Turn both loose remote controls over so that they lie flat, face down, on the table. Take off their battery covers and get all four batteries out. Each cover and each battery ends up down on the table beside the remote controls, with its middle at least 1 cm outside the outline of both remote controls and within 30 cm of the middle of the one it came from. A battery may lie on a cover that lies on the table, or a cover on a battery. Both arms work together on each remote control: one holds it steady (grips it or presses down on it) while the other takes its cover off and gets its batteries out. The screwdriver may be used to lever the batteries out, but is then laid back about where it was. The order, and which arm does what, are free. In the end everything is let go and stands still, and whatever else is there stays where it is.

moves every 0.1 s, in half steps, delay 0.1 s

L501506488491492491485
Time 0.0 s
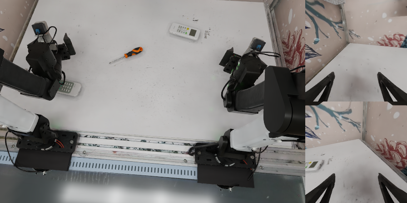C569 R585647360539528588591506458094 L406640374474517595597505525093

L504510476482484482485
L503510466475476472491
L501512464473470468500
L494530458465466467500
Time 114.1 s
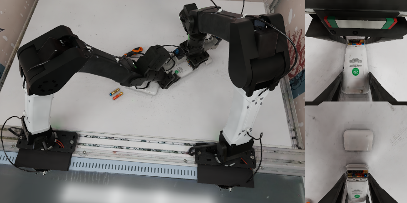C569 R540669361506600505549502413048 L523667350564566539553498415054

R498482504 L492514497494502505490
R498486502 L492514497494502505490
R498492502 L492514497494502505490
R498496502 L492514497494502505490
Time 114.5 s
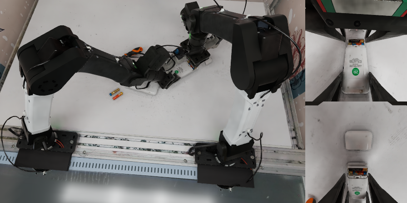C569 R540667361505600507549504413048 L523667350564566539553498415054

L492514497494502505490
L492514497494502505490
L492514497494502505490
R498498502 L492514497494502505490
L492514497494502505490
L492514497494502505490
L492514497494502505490
L492514497494502505490
L492514497494502505490
R502500502 L492514497494502505490
R504502500498502500500 L492514497494502505490
R504504500 L492514497494502505490
R504506498 L492514497494502505490
R504510496496502498500 L492514497494502505490
R504512496 L492514497494502505490
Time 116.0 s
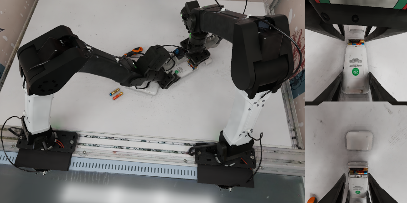C569 R540666361505600508549504413048 L523667350564566539553498415054

R504514496 L492514497494502505490
R504516496 L492514497494502505490
R503518494494500499500 L492514497494502505490
R503520494494500499500 L492514497494502505490
R503522494492500499500 L492514497494502505490
R503524494492500499500 L492514497494502505490
R503524494492500497500 L492514497494502505490
R503524494492500497500 L492514497494502505490
R503524494492500497500 L492514497494502505490
R503522494494500499500 L492514497494502505490
R503522492494500499500 L492514497494502505490
R503518492494500499500 L492514497494502505490
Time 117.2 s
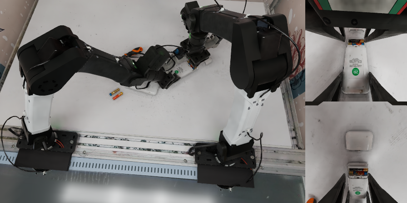C569 R540667361505600506549503413048 L523667350564566539553498415054

R503514494 L492514497494502505490
R504508496 L492514497494502505490
R502504496 L492514497494502505490
R502504498 L492514497494502505490
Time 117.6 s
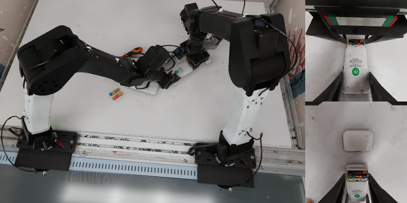C569 R540669361505600505549501413048 L523667350564566539553498415054

R502504498 L492514497494502505490
R502504498 L492514497494502505490
R502504498 L492514497494502505490
R502504498 L492514497494502505490
R502502498 L492514497494502505490
R502502498 L492514497494502505490
R502502498 L492514497494502505490
R502502498 L492514497494502505490
R502502498500500498488 L492514497494502505490
R502502498500500498488 L492514497494502505490
R500502498500500498493 L492514497494502505490
R500502498500500498494 L492514497494502505490
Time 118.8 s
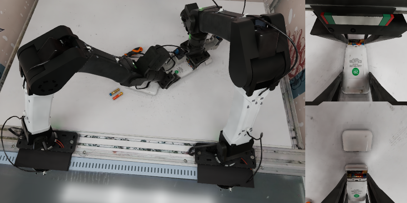C569 R540669361505600504549501413042 L523667350564566539553498415054

R500502498500500498494 L492514497494502505490
R500502500500500500494 L492514497494502505490
R502502500500502500504 L492514497494502505490
L492514497494502505490
L492514497494502505490
L492514497494502505490
L492514497494502505490
L492514497494502505490
L492514497494502505490
L492514497494502505490
L492514497494502505490
L492514497494502505490
L492514497494502505490
L492514497494502505490
L492514497494502505490
R500498498 L492514497494502505490
R500496498 L492514497494502505490
R500492498 L492514497494502505490
R500490500 L492514497494502505490
R500486500 L492514497494502505490
R500482500 L492514497494502505490
R500476500 L492514497494502505490
R500472500 L492514497494502505490
R500456500 L492514497494502505490
R500440500 L492514497494502505490
R507436485 L492514497494500505490
R511436471498500504500 L492514497494500505490
R523450444497498508500 L492514497494500505490
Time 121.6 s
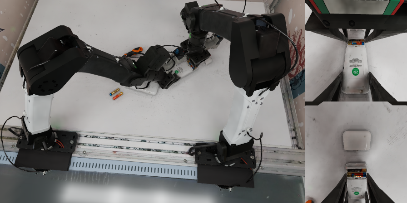C569 R541667360506600503549500413042 L523667350564566539553499415054

R527464429497498512500 L492514497494500505490
R517468446501496514500 L492514497494500505490
R506474461506496516500 L492514497494500505490
R500476476508494517500 L492514497494500505490
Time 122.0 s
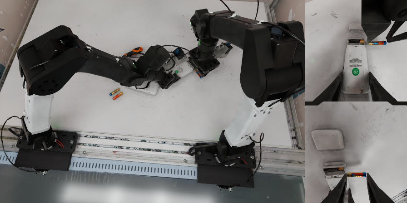C569 R547666348505600496547495412042 L523667350564566539553499415054

R500480476508494517500 L492514497494500505490
R495476490510494515500 L492514497494500505490
R488480505513494513500 L492514497494500505490
R485486513513494511500 L492514497494500505490
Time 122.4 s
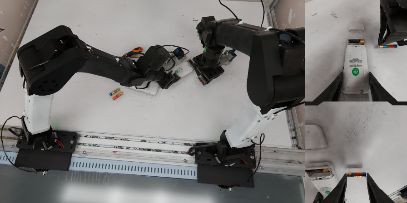C569 R549668341501600494547494412042 L523667350564566539553499415054

R485490515513496511500 L492514497494500505490
R486490517513496511500 L492514497494500505490
R486490519513496509500 L492514497494500505490
R486490521513496509500 L492514497494500505490
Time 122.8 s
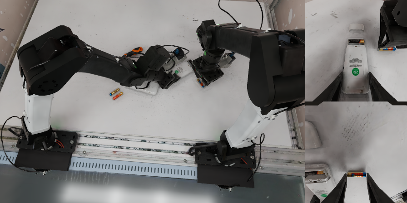C569 R549670340500600495547495412042 L523667350564566539553499415054

R488492519511496509500 L492514497494500505490
R488496517511496507500 L492514497494500505490
R488496517509496507500 L492514497494500505490
R488496517509496507500 L492514497494500505490
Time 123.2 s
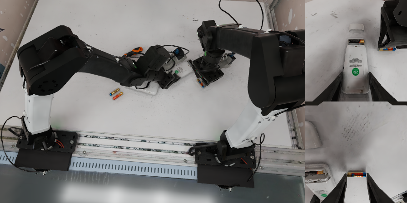C569 R549670340500600495547496412042 L523667350564566539553499415054

R488496517509496507514 L492514497494500505490
R488496517509496507508 L492514497494500505490
R488494517509496507500 L492514497494500505490
R488486519507496507500 L492514497494500505490
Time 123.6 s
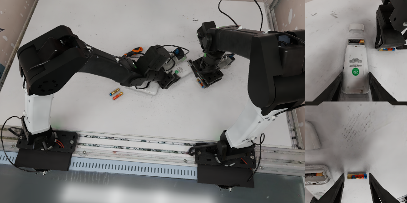C569 R549671341499600497548498412052 L523667350564566539553499415054

R490486517507496505500 L492514497494500505490
R491486513505498506500 L492514497494500505490
R493486513504498504500 L492514497494500505490
R495486513 L492514497494500505490
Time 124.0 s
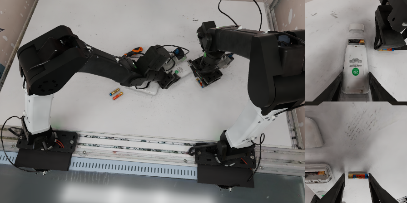C569 R548671342497600498549499413051 L523667350564566539553499415054

R499490508 L492514497494500505490
R500494504 L492514497494500505490
R502496498 L492514497494500505490
R502496498 L492514497494500505490
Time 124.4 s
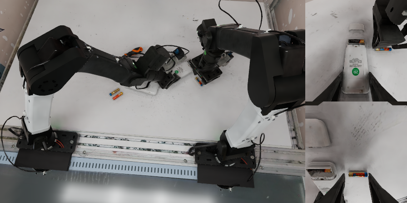C569 R547670343496600499549501413051 L523667350564566539553499415054

L492514497494500505490
L492514497494500505490
L492514497494500505490
L492514497494500505490
L492514497494500505490
L492514497494500505490
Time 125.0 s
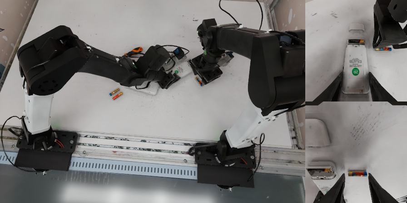C569 R547670343496600499549501413051 L523667350564566539553499415054

L492514497494500505490
L492514497494500505490
R500484502 L492514497494500505490
R500466502 L492514497494500505490
R497458510 L492514497494500505490
R495458515498500496500 L492514497494500505490
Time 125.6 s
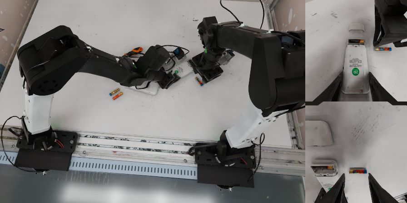C569 R547667344496600500549502413051 L523667350564566539553499415054

R489476531489500493500 L492514497494500505490
R484494546481502490500 L492514497494500505490
R489514531481502490500 L492514497494500505490
R488526521477502490500 L492514497494500505490
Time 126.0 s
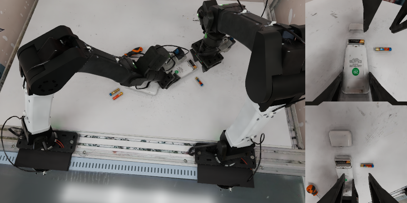C569 R546660353497600501549502413051 L523667350564566539553499415054

R491522511477502488500 L492514497494500505490
R489516527481502488500 L492514497494500505490
R491518515485500489500 L492514497494500505490
R494524503483500492500 L492514497494500505490
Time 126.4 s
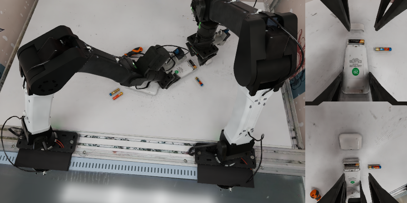C569 R543660359500600495549496413051 L523667350564566539553499415054

R496526498485500491500 L492514497494500505490
R492528503487500493500 L492514497494500505490
R492530501489500493500 L492514497494500505490
R492530499489502493500 L492514497494500505490
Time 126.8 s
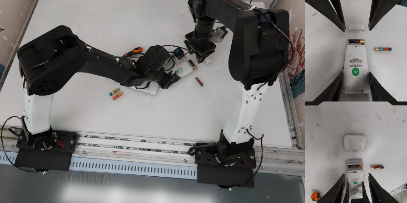C569 R543661362501600492549493413051 L523667350564566539553499415054

R492530501489502495500 L492514497494500505490
R492532503491502495500 L492512497494500505490
R492532501491500495500 L492514497494500505490
R494528497491500495500 L492514497494500505490
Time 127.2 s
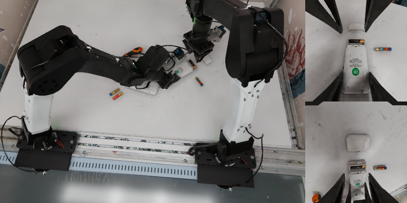C569 R542662363501600491549492413051 L523667350564566539553499415054

R493526495491500495500 L492514497494500505490
R495524492491500495500 L492514497494500505490
R497522490491500495500 L492514497494500505490
R497524490491500495500 L492514497494500505490
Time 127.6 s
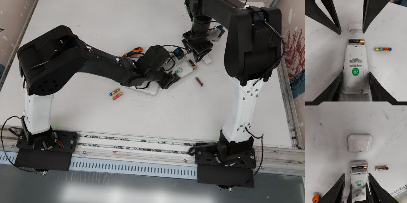C569 R541663364501600491549491413051 L523667350564566539553499415054

R497524488491500495500 L492514497494500505490
R499520490493500495500 L492514497494500505490
R501512494 L492514497494500505490
R504504496 L492514497494500505490
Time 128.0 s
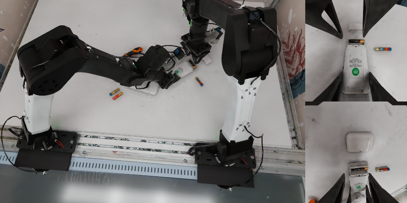C569 R541665363503599488549488414051 L523667350564566539553499415054

R504502498 L492514497494500505490
R502502496 L492514497494500505490
R502502496 L492514497494500505490
R500502498 L492514497494500505490
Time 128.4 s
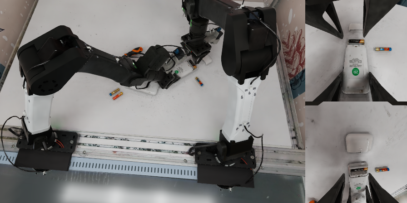C569 R541666363504599488548487413051 L523667350564566539553499415054

L492514497494500505490
L492514497494500505490
L492514497494500505490
L492514497494500505490
L492514497494500505490
R500506498 L492514497494500505490
R498510496 L492514497494500505490
R498512496 L492514497494500505490
R498516496 L492514497494500505490
R496516498 L492514497494500505490
R494518501 L492514497494500505490
R494516503 L492514497494500505490
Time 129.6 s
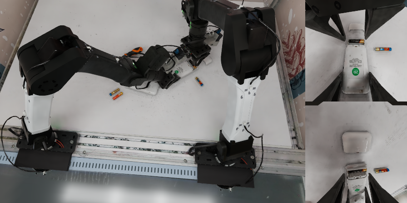C569 R541667361504599486548486414051 L523667350564566539553499415054

R494512505 L492514497494500505490
R498508504 L492514497494500505490
R500506500 L492514497494500505490
R502506496 L492514497494500505490
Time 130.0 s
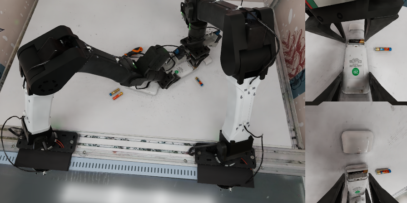C569 R541669361504599486549486414051 L523667350564566539553499415054

R504502496 L492514497494500505490
R504496498 L492514497494500505490
R504494496 L492514497494500505490
R504496496 L492514497494500505490
